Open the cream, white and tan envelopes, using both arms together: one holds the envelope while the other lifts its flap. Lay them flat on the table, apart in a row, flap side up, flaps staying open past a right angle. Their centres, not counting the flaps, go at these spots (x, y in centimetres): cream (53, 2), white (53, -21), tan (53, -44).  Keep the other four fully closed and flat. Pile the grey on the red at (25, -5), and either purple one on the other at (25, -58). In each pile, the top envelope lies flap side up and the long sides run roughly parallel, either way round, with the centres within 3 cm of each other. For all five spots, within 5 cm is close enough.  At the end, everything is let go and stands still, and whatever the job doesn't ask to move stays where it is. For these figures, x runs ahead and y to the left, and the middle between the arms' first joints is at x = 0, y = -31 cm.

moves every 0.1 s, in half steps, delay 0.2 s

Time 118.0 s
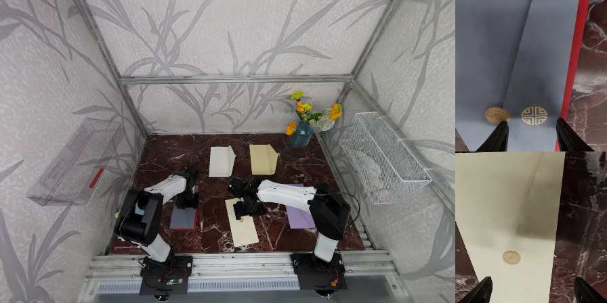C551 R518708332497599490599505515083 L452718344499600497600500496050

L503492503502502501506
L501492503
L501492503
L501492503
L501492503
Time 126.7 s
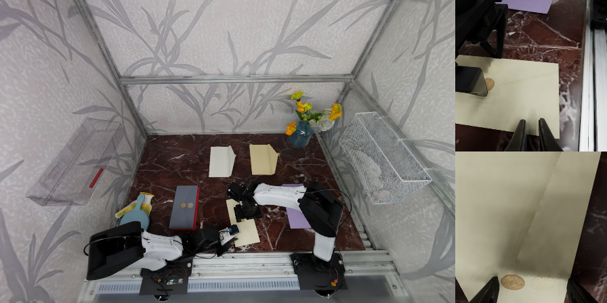C551 R517717332497599489599505515068 L508712310579556527530504405014

R549554474490500477488
R549554474490500477488
R549554474490500477488
R549554474490498477488
R549554474490498477488
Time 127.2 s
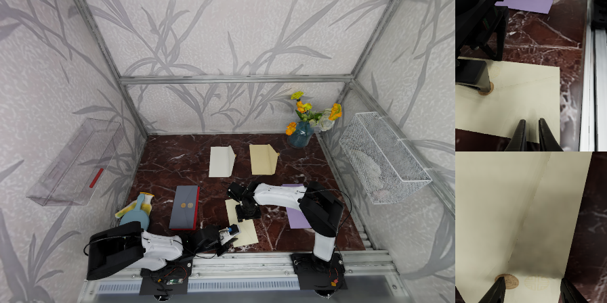C551 R517717332496599488599505515056 L508712310578556527530504405014

R549554474490500477494
R549554474490500477494
R549554474490500477494
R549554474490498477504
R549554474490498477500
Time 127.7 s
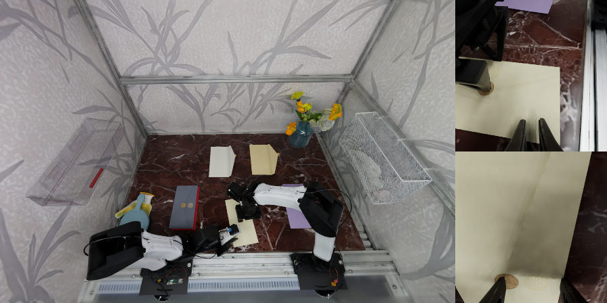C551 R517717332496599488599505515056 L508712310578556527530504405014

R549554474490500477500
R549554474490500477500
R549554474490500477500
R549554474490498477500
R549554474490498477500
R549554474490498477500 L508518501
R549554474490500477500 L518536503
R549554474490500477500 L511538500501500503500
R549554474490500477500 L505522498500502500500
R530532484492500486500 L480532490495500513500
R511510493497500497500 L467548485492500521500
R501498498499500502500 L461556479490502526500
